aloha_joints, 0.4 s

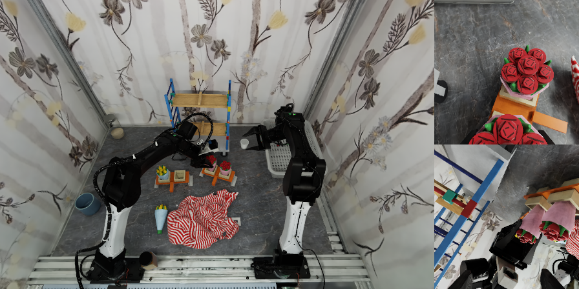R joints -5 123 117 -75 -55 64, 452 -204 204, 16 81 -57, -86 -17 -49, 54. L joints -28 127 108 -44 40 51, 408 -39 120, -1 -72 -70, -100 1 0, 49. Camera -123 -67 891, 63 0 -77, -1 -100 0
[-0.493, 2.224, 1.884, -0.761, 0.704, 0.885, 0.52, -0.094, 2.141, 2.035, -1.310, -0.956, 1.122, 0.56]

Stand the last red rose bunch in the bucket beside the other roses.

[-0.494, 2.254, 1.849, -0.703, 0.697, 0.885, 0.40, -0.094, 2.141, 2.035, -1.310, -0.956, 1.122, 0.57]
